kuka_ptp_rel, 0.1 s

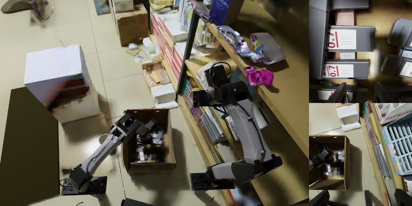R joints 16 78 100 -84 8 14, 282 -258 169, 48 0 -88, 0 -100 0, 92. L joints -42 171 102 -17 0 -47, 322 23 -435, 4 -3 -100, 6 -100 4, 40. Camera -161 -7 837, 55 -3 -84, -4 -100 1

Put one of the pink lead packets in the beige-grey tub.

L: PTP_REL {A1 -0.05, A2 -0.02, A3 0.04, A4 -0.11, A5 0.01, A6 -0.06}
L: GRIP(38.7)
